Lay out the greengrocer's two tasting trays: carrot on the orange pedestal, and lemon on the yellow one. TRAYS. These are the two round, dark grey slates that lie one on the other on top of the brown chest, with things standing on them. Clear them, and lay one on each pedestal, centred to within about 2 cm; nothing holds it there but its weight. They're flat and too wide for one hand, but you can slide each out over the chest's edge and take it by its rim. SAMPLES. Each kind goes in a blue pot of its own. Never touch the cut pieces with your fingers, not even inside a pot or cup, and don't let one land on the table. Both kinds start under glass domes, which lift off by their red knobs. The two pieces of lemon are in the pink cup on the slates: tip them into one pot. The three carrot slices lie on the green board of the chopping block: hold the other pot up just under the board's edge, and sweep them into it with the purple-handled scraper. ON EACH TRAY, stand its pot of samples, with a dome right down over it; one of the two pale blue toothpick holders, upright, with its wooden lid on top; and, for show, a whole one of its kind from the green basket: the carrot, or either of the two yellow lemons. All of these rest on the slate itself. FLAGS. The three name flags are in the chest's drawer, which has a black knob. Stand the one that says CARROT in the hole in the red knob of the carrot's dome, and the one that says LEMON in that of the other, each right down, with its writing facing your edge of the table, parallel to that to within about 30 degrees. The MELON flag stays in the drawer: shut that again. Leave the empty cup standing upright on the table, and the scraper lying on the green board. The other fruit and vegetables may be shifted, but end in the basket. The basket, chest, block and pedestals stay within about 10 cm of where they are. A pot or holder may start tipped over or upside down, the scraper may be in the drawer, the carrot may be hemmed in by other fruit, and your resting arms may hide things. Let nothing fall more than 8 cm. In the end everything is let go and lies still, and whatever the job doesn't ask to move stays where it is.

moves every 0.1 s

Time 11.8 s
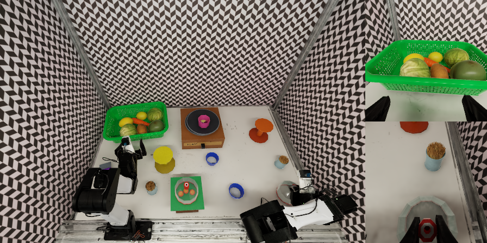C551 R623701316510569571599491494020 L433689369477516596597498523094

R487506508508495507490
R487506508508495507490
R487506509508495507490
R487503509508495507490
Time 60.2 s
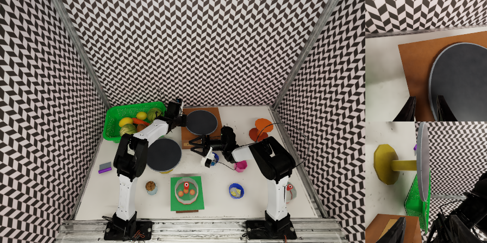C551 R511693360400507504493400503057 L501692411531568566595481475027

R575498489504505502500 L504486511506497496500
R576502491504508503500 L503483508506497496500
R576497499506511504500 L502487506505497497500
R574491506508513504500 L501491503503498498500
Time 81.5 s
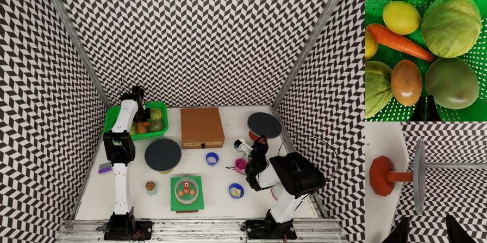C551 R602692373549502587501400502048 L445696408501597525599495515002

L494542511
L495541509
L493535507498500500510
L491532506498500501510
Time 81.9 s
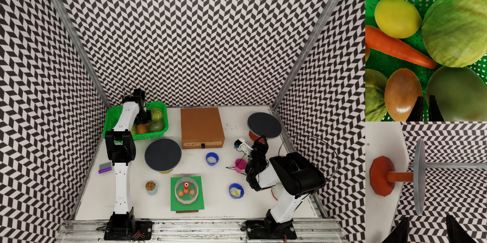C551 R602692373549502587501400502048 L445702411501597526599495515009

L488528503497500501518
L486526500497500501512
L488525500497501500507
L491525499497501500500
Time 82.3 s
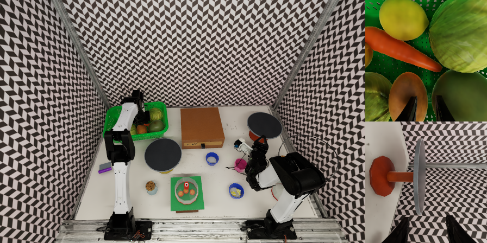C551 R602692373549502587501400502048 L442703411501597526599495516024

L496527498497501500484
L501530496497501500484
L502530496497501500490
L504525497
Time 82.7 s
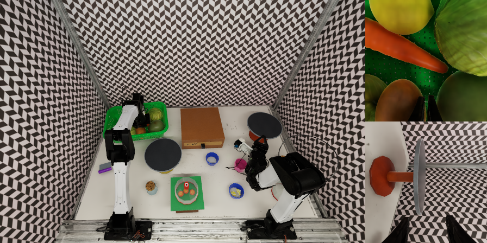C551 R602692373549502587501400502048 L442709410501597523599495516003

L503515501
L502512502
L497512499499501500511
L494512498499501500511
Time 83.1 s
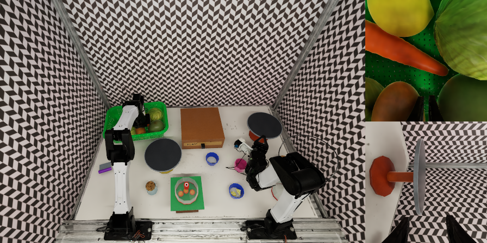C551 R602692373549502587501400502048 L442710411501597525599495516009

L492511497498501500521
L491511496498501500515
L488509496498501500522
L486509496498501500514
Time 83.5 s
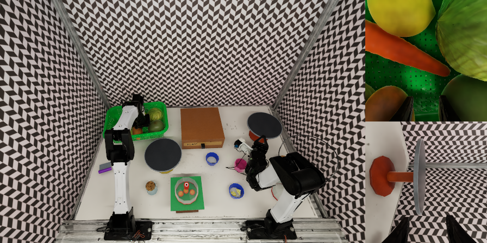C551 R602692373549502587501400502048 L441710411501597525599495516037

L488509496498501500508
L491509496
L496507496498501500493
L498505496498501500492
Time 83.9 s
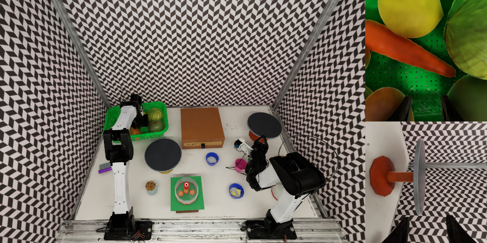C551 R602692373549502587501400502048 L439710411500597525599496516036

L497490491498501499495
L497475487
L496463488500496499500
L495452492503492499500
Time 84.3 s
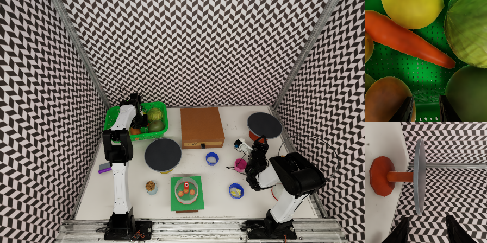C551 R602692373549502587501400502048 L439706408500598522598496517033

L494460499506485498513
L494475504506479498513
L494491506505475497507
L494500509505473497500
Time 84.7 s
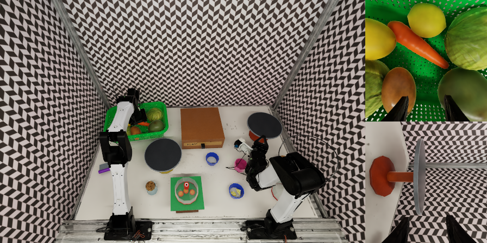C551 R602692373549502587501400503048 L437697409497596527594493534046

L495500513507472497500
L495501515507472497500
L495502515507472498500
L497503515507473498500
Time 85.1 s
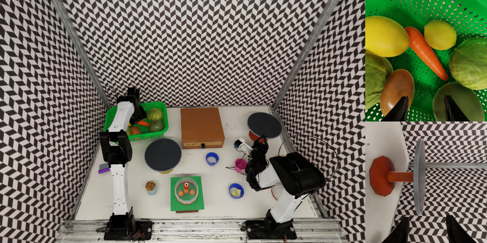C551 R602692373549502587501400503048 L435696411491594532581488557046

L498505513506480499500
L498508513505481498500
L497511512504480498500
L497512512503482499500
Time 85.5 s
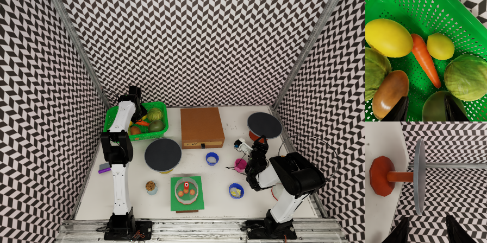C551 R602692373549502587501400503048 L434694414487593536569483571046

L497514512503481499500
L498516511503480499500
L498517508501484499500
L498516506500489500500
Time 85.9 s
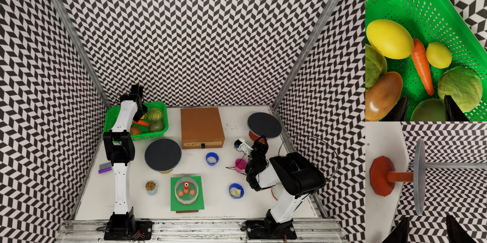C551 R602692373549502587501400503048 L434693417482591538556478580046

L498516503499494500500
L498517500497497501500
L499517500497498501500
L499517500497499501500
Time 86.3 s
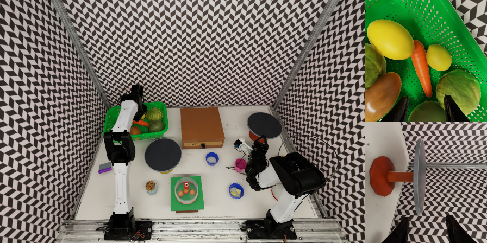C551 R602692373549502587501400503048 L433694417481591537553478582046

L499515500497499501500
L500511500
L500505500
hold
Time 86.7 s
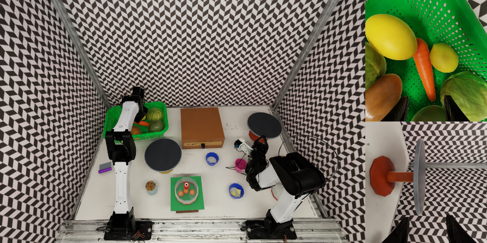C551 R602692373549502587501400503048 L433698417480592535553480583046

hold
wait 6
L501507501501496497500
L502515502501491495500
L501527506501488493500
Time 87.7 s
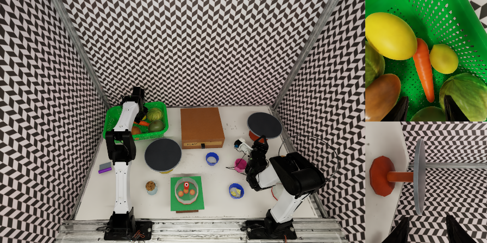C551 R602692373549502587501400503048 L433699417480591535549478584046

L500538508500487492500
L498547511499491494500
L496549513499494495500
L497539513500497496500
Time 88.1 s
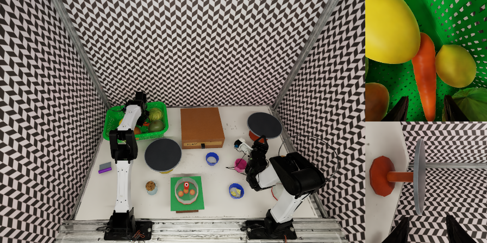C551 R602692373549502587501400502048 L433712420481593532541478588046

L497529513501499497500
L497513511502499497493
L496503508503499497493
L496499505502499497500
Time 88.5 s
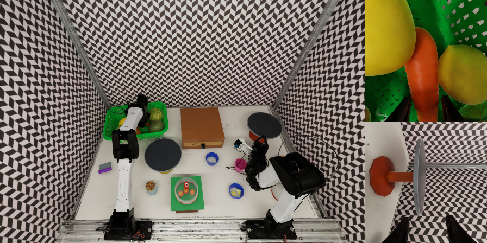C551 R602692373549502587501400502048 L433717422481593532541477588039

L496500503502499497500
L496501501
L496501501
L496501499500499498495
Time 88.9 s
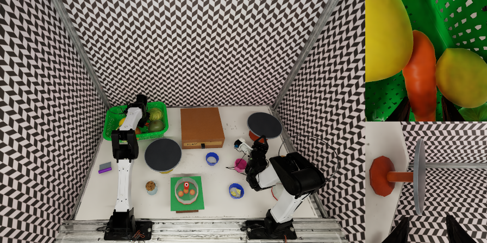C551 R602692373549502587501400502048 L433718423482592534540475588038

L498500499499500499495
hold
hold
hold
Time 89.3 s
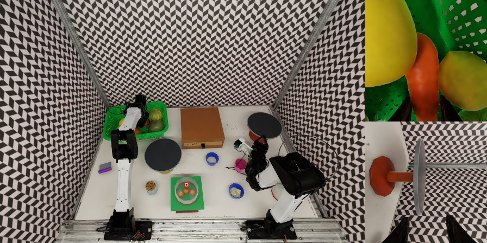C551 R602692373549502587501400502048 L432718422483593533539475589035

hold
L501499500500500500465
L501501500500500500465
L501502499500500500472
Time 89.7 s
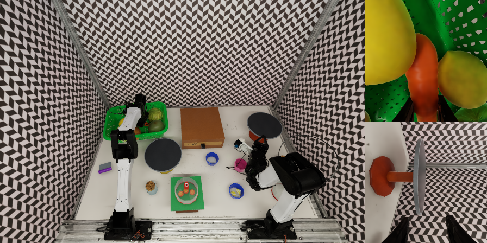C551 R602692373549502587501400502048 L432717423483593534539475589028

L501502499500500500473
L501502499500500500473
L501491499
L501480499502500500490
L501468499504500500490
L501457500506500501490
L501445500508500501490
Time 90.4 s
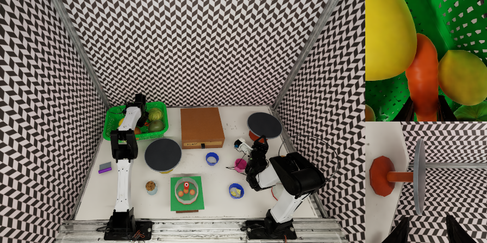C551 R602692373549502587501400502048 L432715422483593533539475589028

L501436501511500501490
L500446502510500501490
L500461501507500501490
L500477501504500501490
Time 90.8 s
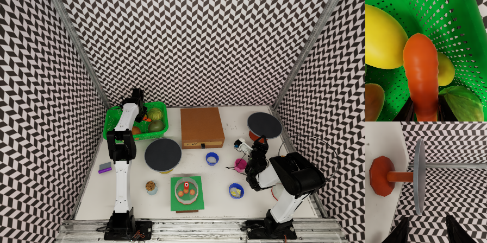C551 R602692373549502587501400502048 L432703422483590540539469587028

L500486500
L500486500
L500486501
L500486501
L499487501
L499487501
L499488502
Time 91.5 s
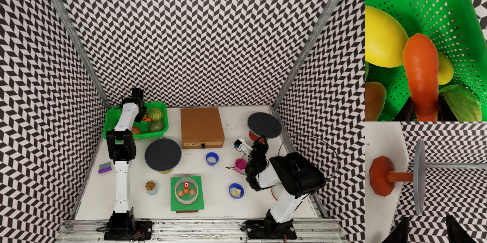C551 R602692373549502587501400502048 L432701422483590540539469587028

L499492501
L498497501
hold
L500502501
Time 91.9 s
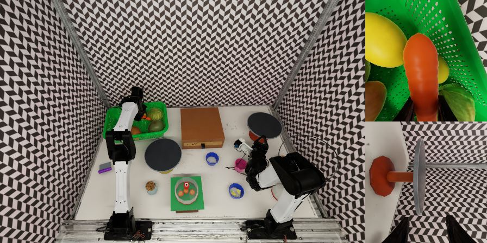C551 R602692373549502587501400502048 L432699422482589542539468586028

L500502501
L500503500
L500504500
L500504499
L500504499
L500504499
L500504499
L500504499
L500504499
L501504499
L500504499
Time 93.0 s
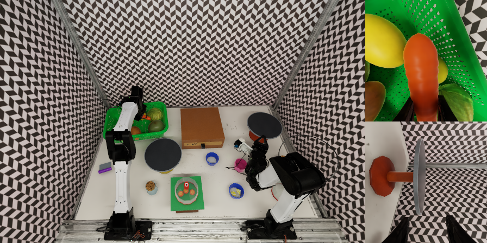C551 R602692373549502587501400502048 L432699423482589542539467586028

R498499500498500505511 L506495499501506500490
R496498500495500511511 L512486499503513501490
R493495499492499518506 L520473499505520502490
R490497500488499522500 L526456503510525502490
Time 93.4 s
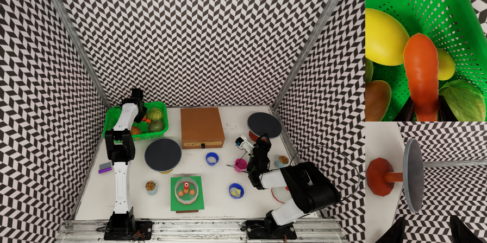C551 R602686372549507587511401502058 L433700420484590541548471583028

R487502500484498524500 L531447506513528502490
R486510497480497525500 L533449505514530502490
R485513493477497525500 L532457504514530503490
R484512490477497526500 L531464502513530504490
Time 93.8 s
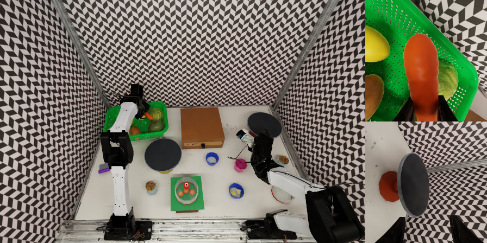C551 R597680373541527587533407513058 L441688420493585552567465565028

R483504489477497527500 L532466502514531505490
R482499487478498528500 L534463503515532505490
R479493484477498531500 L536460502518534506490
R476489481477498533500 L538458501520535507490
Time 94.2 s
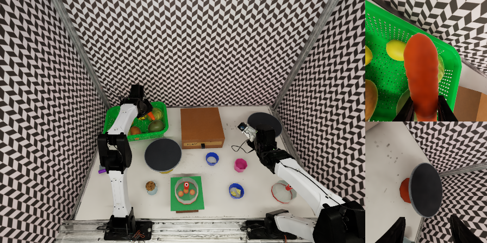C551 R591674372527549583556422528058 L449682419504580560584465541028

R471486478476498535500 L540459498522537508490
R467484476475498536500 L541459499524537509490
R462486475474497536500 L542461498526537510490
R458490475472497536500 L542462498527537511490
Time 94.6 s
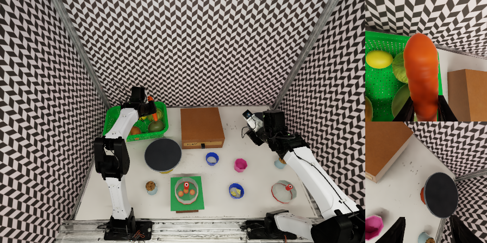C551 R581661368505566575576449541058 L458676416518571568595470506028

R453495474472497536500 L542464496529537511490
R450494474472497536500 L542463495530536511490
R445494474473497537500 L541465493531535511490
R440493475474497537500 L541464493532534511490
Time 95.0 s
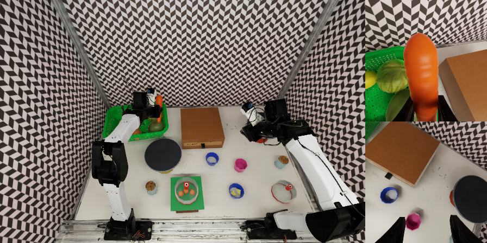C551 R568656363478577560585486550058 L469673412533561572594483472028

R432497476474497537500 L541464492534534511490
R428499477475497537500 L541465490535533512490
R448501484480498527500 L532468493528525508490
R469500491487500517500 L522469497521517504490
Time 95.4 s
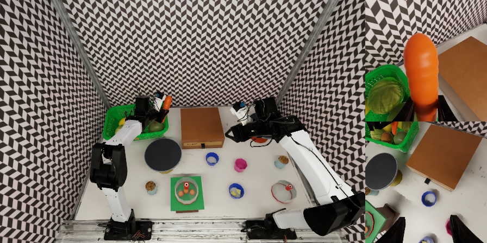C551 R550654357452577543582521553058 L478671409545550574585502447028

R486500497492501509500 L514471501516511501490
R492500500495501505500 L509474501512508499490
R493501501496500503500 L508478499509506498490
R494501501497500502500 L507480499508506498490
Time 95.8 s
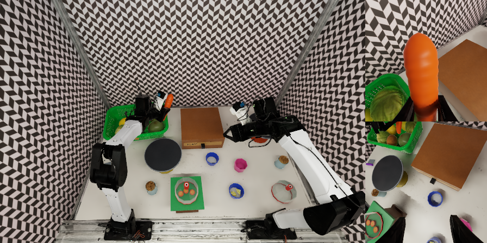C551 R548654356449576541582528550058 L479667409549545575582507443028

R495501502 L506483498506504498490
R497499501 L504488499504503499490
R499498500 L502495499
L501501500
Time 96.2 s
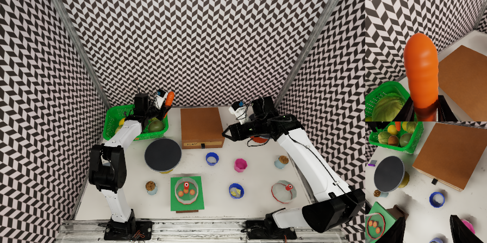C551 R547654357448576540582529550058 L481663409552541575580509440028

L500503501
L499503501
L499503501
L499503501
L500503501
L500502501
L499502501
L499502501
L499502501
L500502500
L500502500
L500502501
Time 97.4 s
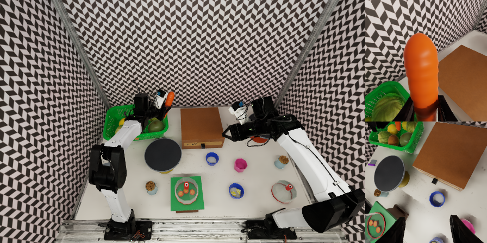C551 R547654357448576539582529550058 L481663409552541575580509440028

hold
hold
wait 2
R483501498497499507500 L508499496508506503490
R466503495493498515500 L518498491516513507490
